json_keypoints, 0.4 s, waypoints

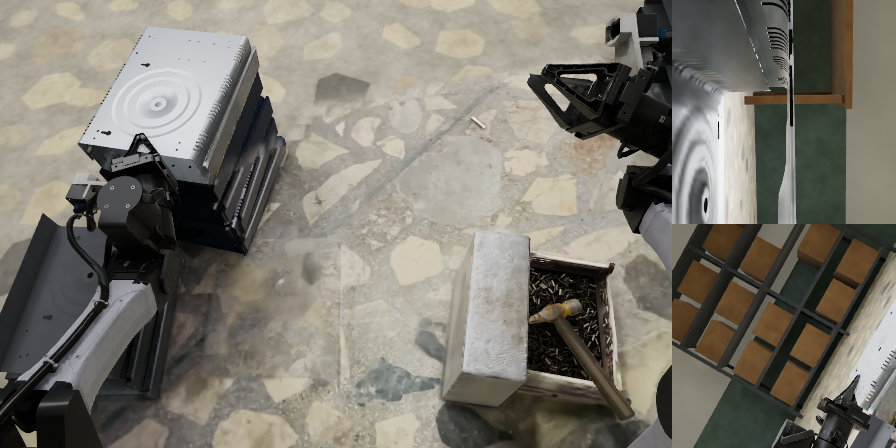R 453 -201 436, 35 90 25, 49 5 -87, 39. L 478 371 299, 94 34 1, -2 0 100, 3. Camera 21 -2 862, 48 9 -87, 5 -100 -8
{"right": {"points": [411.1, -309.1, 405.8, 438.9, -202.4, 461.8, 467.9, -199.4, 410.2]}, "left": {"points": [365.1, 330.7, 297.1, 477.9, 371.1, 310.3, 478.3, 371.1, 287.4]}}

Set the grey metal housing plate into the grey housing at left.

{"right": {"points": [411.0, -309.1, 406.1, 438.7, -202.4, 462.1, 468.0, -199.4, 410.0]}, "left": {"points": [363.9, 331.5, 284.9, 476.2, 373.7, 295.5, 476.2, 374.0, 275.5]}}
